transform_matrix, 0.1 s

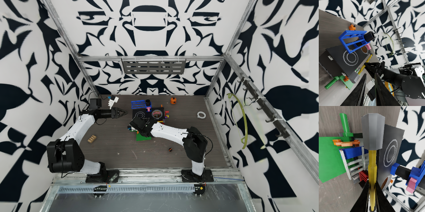R 308 36 160, 70 6 -71, 71 8 70, 12. L 330 165 260, 26 -93 -26, -47 -36 81, 21. Camera -129 -46 891, 63 -2 -77, -1 -100 1
right matrix: -0.096 0.706 0.702 0.308 0.995 0.080 0.056 0.036 -0.017 0.704 -0.710 0.160; gripper: 0.012
left matrix: 0.844 -0.471 0.259 0.330 0.087 -0.356 -0.931 0.165 0.530 0.808 -0.259 0.260; gripper: 0.021

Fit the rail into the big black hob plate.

right matrix: -0.095 0.705 0.703 0.309 0.995 0.076 0.058 0.036 -0.012 0.705 -0.709 0.161; gripper: 0.025
left matrix: 0.844 -0.470 0.258 0.330 0.087 -0.354 -0.931 0.165 0.529 0.809 -0.258 0.261; gripper: 0.022
